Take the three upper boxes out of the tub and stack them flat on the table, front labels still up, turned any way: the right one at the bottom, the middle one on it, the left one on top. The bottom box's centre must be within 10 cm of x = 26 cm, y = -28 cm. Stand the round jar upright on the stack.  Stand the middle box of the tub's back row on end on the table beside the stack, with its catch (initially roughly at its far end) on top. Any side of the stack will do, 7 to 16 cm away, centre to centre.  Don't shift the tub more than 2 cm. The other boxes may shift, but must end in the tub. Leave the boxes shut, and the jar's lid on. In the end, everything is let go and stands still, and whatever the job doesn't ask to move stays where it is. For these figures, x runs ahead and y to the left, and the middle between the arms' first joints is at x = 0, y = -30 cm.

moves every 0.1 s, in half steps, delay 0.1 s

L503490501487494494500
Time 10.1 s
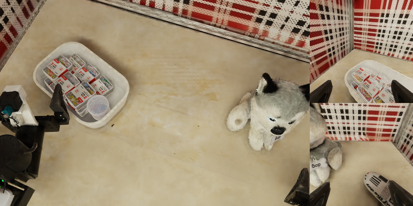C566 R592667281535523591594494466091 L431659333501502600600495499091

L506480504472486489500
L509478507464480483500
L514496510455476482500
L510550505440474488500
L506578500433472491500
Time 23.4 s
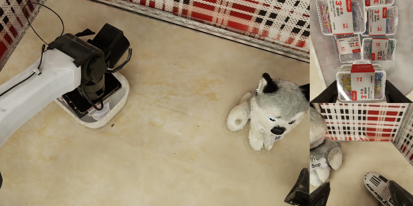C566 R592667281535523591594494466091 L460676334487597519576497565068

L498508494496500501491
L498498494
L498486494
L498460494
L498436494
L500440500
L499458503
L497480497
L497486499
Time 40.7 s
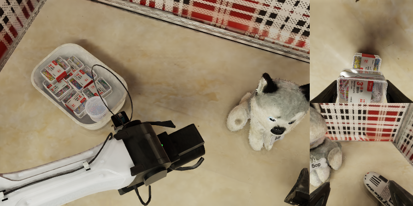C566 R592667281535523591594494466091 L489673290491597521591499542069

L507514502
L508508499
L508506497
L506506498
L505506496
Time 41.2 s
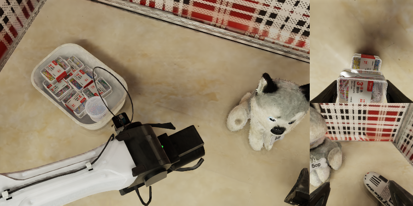C566 R592667281535523591594494466091 L489675291491597521591499542069

L503504497
hold
hold
hold
L505522507500506500490
L507544514502510499490
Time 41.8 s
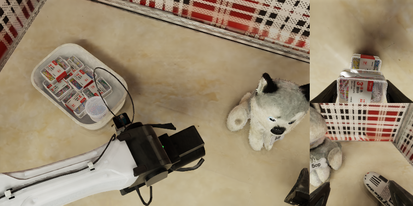C566 R592667281535523591594494465091 L490676291491597521591499542069

L506550515502510499490
L506542515502510499490
L509524518503506497490
L507514519503504497490
L504506516
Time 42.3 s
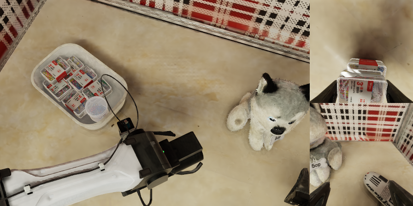C566 R592667281535523591594494465091 L490684291491597521592500539069

L500506513
L500504513502502499514
L500504511502502499513
L501486504502502499510
L502466495
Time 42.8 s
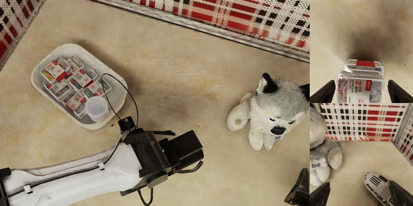C566 R592667281535523591594494465091 L491684292493597522592498538081

L498424494500498500500
L495386498500492500500
L473396520502488499500
L446424539500486500500
L423454552499486503500
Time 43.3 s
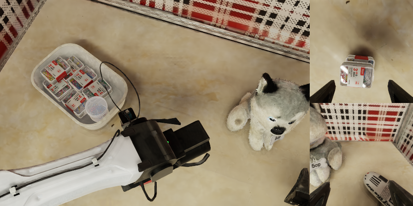C566 R592667281535523591594494465091 L491674294492597523591498541081

L420468566499486503500
L426474566501492502500
L431474562500496500500
L434474563502496499500
L435474567501496497500
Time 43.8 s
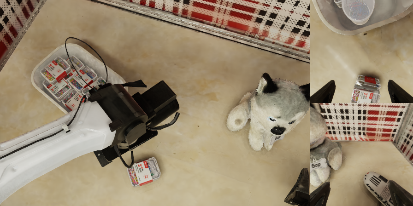C566 R592667281535523591594494465091 L477672307487597520585500552081

L439474567503496497500
L442472568505496496500
L447472571505498496500
L449472576507498495500
L451476580507496495506
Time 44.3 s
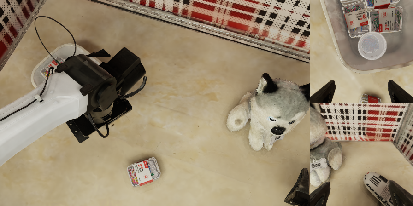C566 R592667281535523591594494465091 L464670320485597518581502559081

L448486579503496497506
L447494577502496499500
L466496553
L466494551501500497500
L462494559501498497500
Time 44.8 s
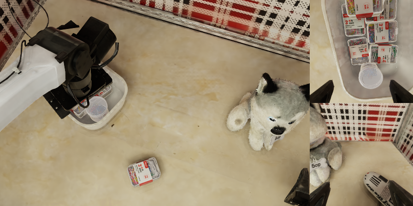C566 R592667281535523591594494465091 L453670333484597519577500564086

L450494574503494497500
L441498577501492497500
L441500571499494498500
L446500569499496498500
L466498547
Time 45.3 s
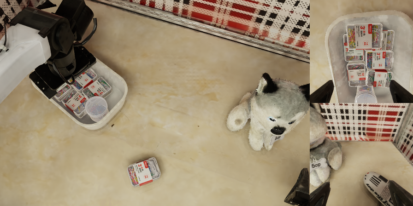C566 R592667281535523591594494465091 L442671347482597519571499570086

L468498540499498498500
L471498536
L468498541499498498500
L467500538
L472500529497498499500
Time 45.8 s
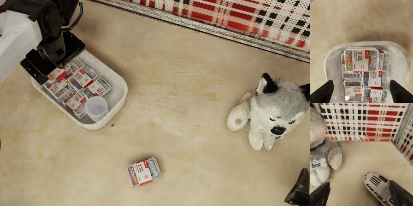C566 R592667281535523591594494465091 L436671355482596519569499573086

L479498523
L487494516
L491500510
L493506505
L496512506
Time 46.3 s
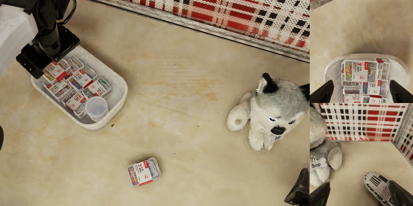C566 R592667281535523591594494465091 L432672359481596518567500574086

L496518506
L495520504
L496516506
L496508508
L496504508
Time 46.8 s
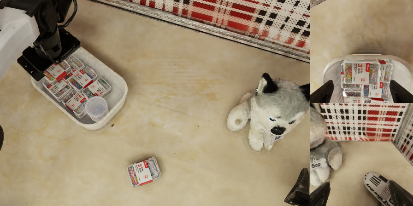C566 R592667281535523591594494465091 L432675358480597517567501574086

L496504508
L496504506
L497504503
L501504502
L503504501
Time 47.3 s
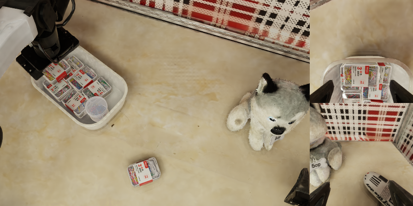C566 R592667281535523591594494465091 L431675359481596518568500574086

L504504499
hold
hold
hold
hold
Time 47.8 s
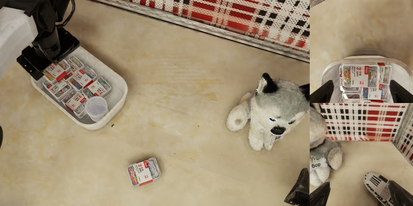C566 R592667281535523591594494465091 L432675359482597518568499573086

L499514498500498500500
L499530496
L499542496
L501542502
L502528510508498497500
L503520514508498497500
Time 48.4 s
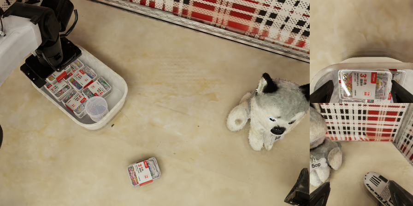C566 R592667281535523591594494465091 L431682357481597515568502573086

L502510512508498497500
L500502513506498498500
L498500507504498499471
L498496507504498499471
L500496504502498499484
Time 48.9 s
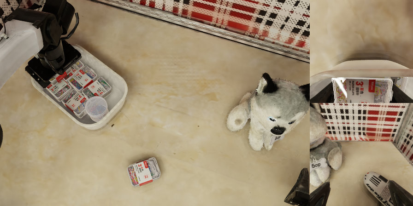C566 R592667281535523591594494465091 L432686358482597517568500573071

L499496503503498501490
L499498503503498501490
L499496503503498501490
L501486502
L500476500
L511434490502504499490
L522394479503508501490
L540392459504512500490
L553400442506514500490
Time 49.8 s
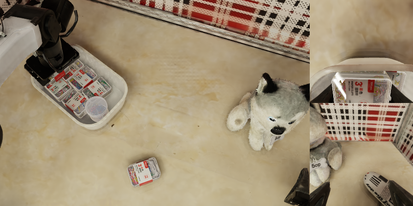C566 R592667281535523591594494465091 L432682357482597515569501573068

L566416425506518500490
L547440442504512499490
L541456444502508499490
L545462443504508500490
L551460430504508500490
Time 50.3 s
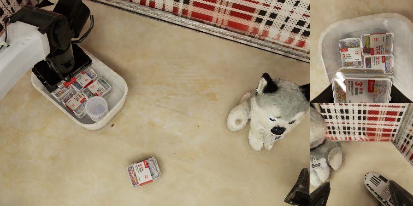C566 R592667281535523591594494465091 L442673348484597518576500565068

L545454447508508499490
L548448452510508498490
L545454447510506498490
L548458433508508499490
L538460448508506499490
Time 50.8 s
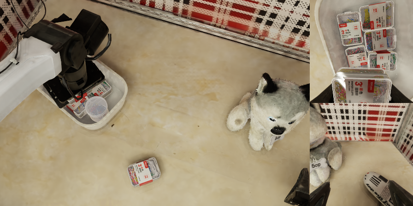C566 R592667281535523591594494465091 L451671336485597517580502560068

L543456450508506499490
L542458446508506499490
L545460432506508500490
L532462443506506500490
L534462443506506500490
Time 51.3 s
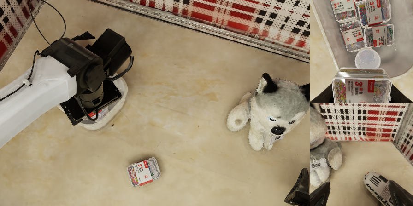C566 R592667281535523591594494465091 L462669325487597519584501554068

L535466440506506500490
L542470429506508500490
L532470443506506500490
L534470443506506500490
L534472443506504500490
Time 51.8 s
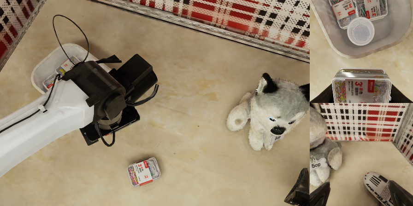C566 R592667281535523591594494465091 L471668314489597520588500547068

L541474432506506500490
L531474444506506500490
L529476445506506500490
L530478442506506500490
L537480433506508500490
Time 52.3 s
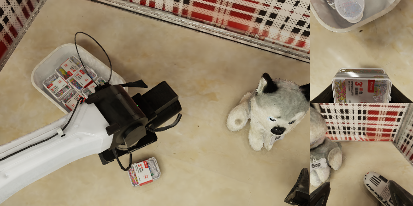C566 R592667281535523591594494465091 L481668304490597521591500542068

L529480445504506500490
L524484451504506500490
L520486456504504500490
L521488458504504500490
L523490458505506502490
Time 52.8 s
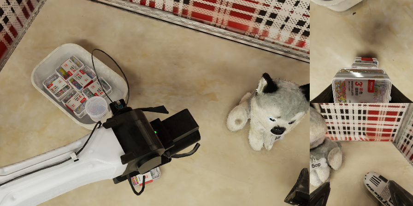C566 R592667281535523591594494465091 L488668294493597522593499536068

L519492465503504503490
L514492476
L509492484503500503490
L504494492
L499498498
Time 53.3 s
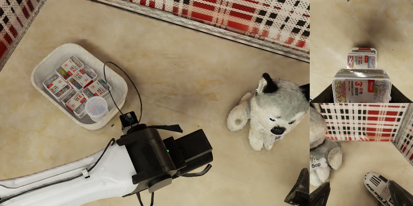C566 R592667281535523591594494465091 L492669288493597522594499533068

L499502503
L497508503
L495512504
L494508502
hold
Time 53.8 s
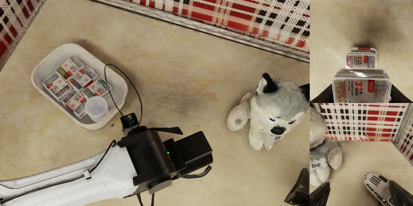C566 R592667281535523591594494465091 L492670288494597523594499533068

hold
L496498501
L496498500
L496498500
L496498500
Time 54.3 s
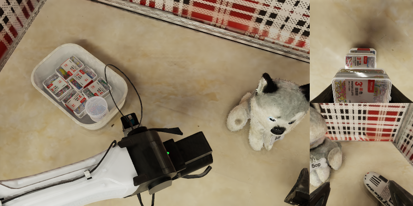C566 R592667281535523591594494465091 L492671288494597523594498533068

L496498500
L496498500
L497500497
L497500497
hold
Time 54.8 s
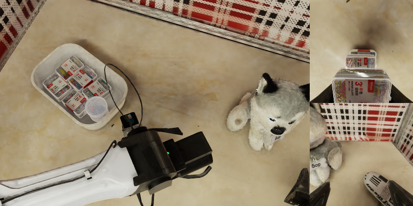C566 R592667281535523591594494465091 L492671289493597524594499533068

hold
hold
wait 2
L499526509
L497552516502502499490
L499560522
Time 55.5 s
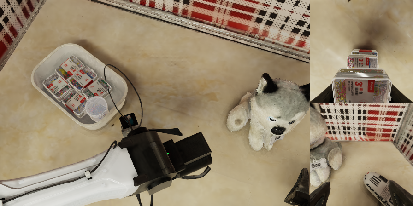C566 R592667281535523591594494465091 L491672288491597524594500533068

L507552525504502494490
L515532529505502492490
L514520527505502492490
L515510522504502492490
L511506517502502495490
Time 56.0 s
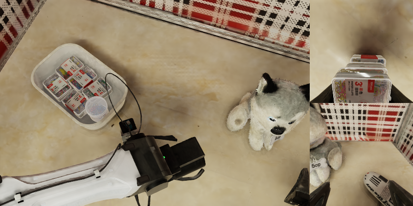C566 R592667281535523591594494465091 L490681289491597524595501533068

L507504514502500495514
L507504512501500497514
L508484505501500497511
L510466498
L504432505500494496500
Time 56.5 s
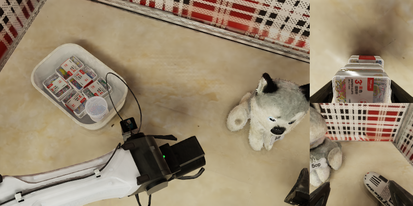C566 R592667281535523591594494465091 L490681290492597525595500532080

L499404513499486496500
L480418539499480496500
L462440559497476497500
L449470564494478500500
L451478565493480498500
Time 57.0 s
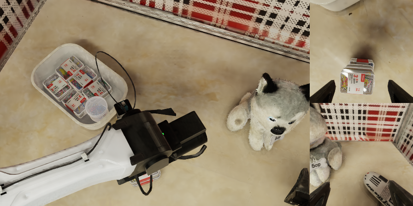C566 R592667281535523591594494465091 L489670297491597525591498541081

L463480567494484496500
L470484562493488494500
L466496564492488495500
L461502561492488495500
L464504558492488495500
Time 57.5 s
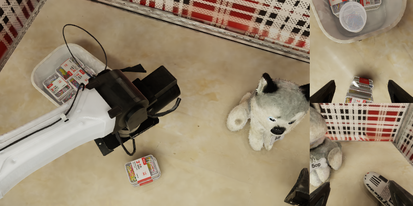C566 R592667281535523591594494465091 L480667311488597522585498553081

L461506557493488494500
L459510558495486493500
L460512553495488493500
L464514552497488491500
L472514545497492491500
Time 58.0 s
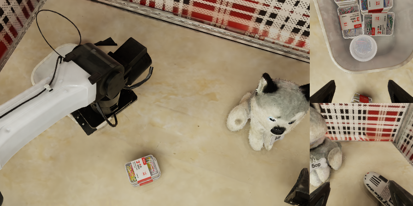C566 R592667281535523591594494465091 L468670322485597517577501563081

L480512539498494490500
L486510533498496490500
L491508527501496491500
L494508524501496491500
L502506516499498492500
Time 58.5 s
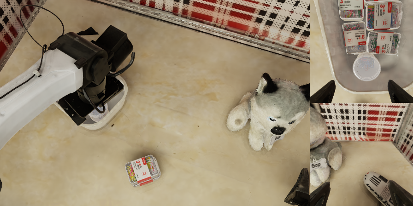C566 R592667281535523591594494465091 L460673329485598515573501569081

L506512511499500492500
L509516507497502492500
L511520507500502494500
L508524505498502494500
L508524504498502494500
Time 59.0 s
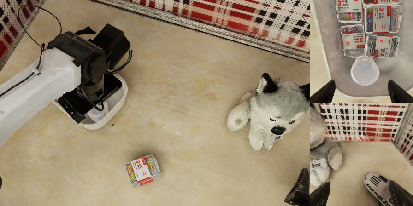C566 R592667281535523591594494465091 L460674331485598515572500569081

L508518504498502494500
L508510504500502494500
L508506504500500494500
L506506504500500494500
L506504504500500494500
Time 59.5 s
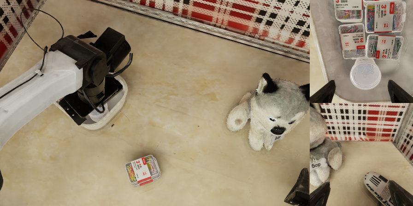C566 R592667281535523591594494465091 L460677330485598515572501569081

L506504504500500494500
L505502502
L505500502
hold
hold
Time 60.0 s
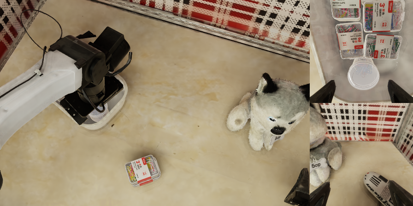C566 R592667281535523591594494465091 L460677331487598515572499569081

hold
hold
hold
L500514504
L501528508500498500500
L501538508
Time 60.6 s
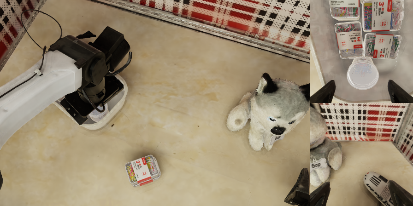C566 R592667281535523591594494465091 L461677331488598515572498569081

L500544504
L501538502
L501532502
L501524502
L501518502
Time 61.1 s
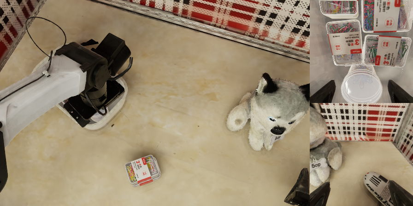C566 R592667281535523591594494465091 L461684332488598514572499570081

L499514498
L499510496
L498510494496500501463
L498508494496500501463
L498492494497500503479
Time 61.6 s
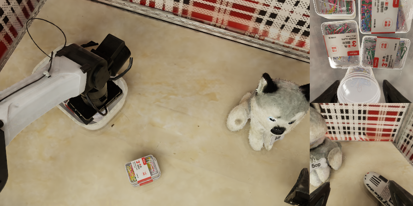C566 R592667281535523591594494465091 L461685333489598515572497570060

L498478494497500503489
L498434494497500503489
L499392498498502501489
L502358499
L497346492500504500490
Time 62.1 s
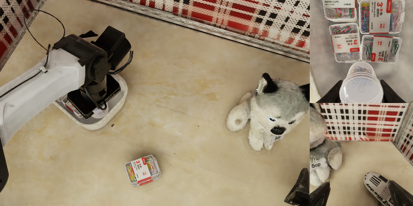C566 R592667281535523591594494465091 L461677334488598514572498570055

L490358457497514503490
L487374424495522504490
L488412393494528507490
L498430386497532503490
L505448387500532500490
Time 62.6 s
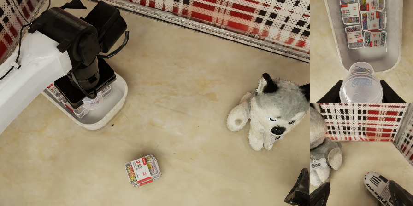C566 R592667281535523591594494465091 L461657327489598514577500563055

L518462399502530499490
L531470412503526497490
L543474420505524496490
L553478425507520495490
L560478431507516495490
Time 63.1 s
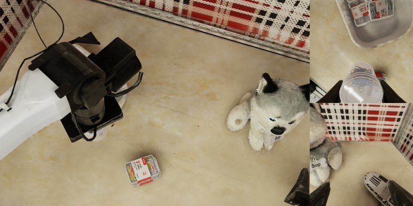C566 R592667281535523591594494465091 L466655308490599514588503547055

L562478437508512493490
L566480442508508493490
L567482445506506493490
L571484450506504493490
L569488455505502496490
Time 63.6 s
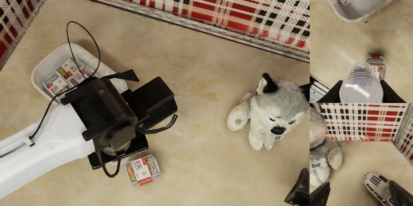C566 R592667281535523591594494465091 L478654296492599515593502536055

L558492460504500499490
L545490466504500499490
L535488472
L528484477504498499490
L523484481
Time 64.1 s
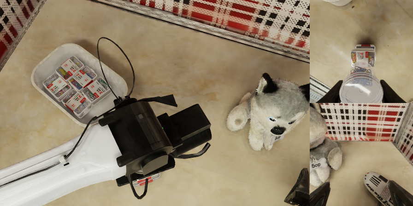C566 R592667281535523591594494465091 L490656289494598516595500532055

L516486486504498499490
L507490491
L501496497
L498500501
L499506503
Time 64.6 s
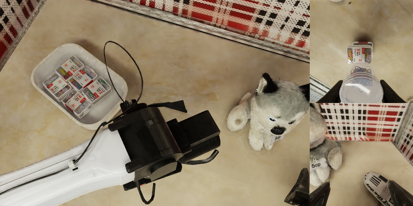C566 R592667281535523591594494465091 L493656287495598516595500531055

L499506503
hold
L503494501
L503490501
L500490500
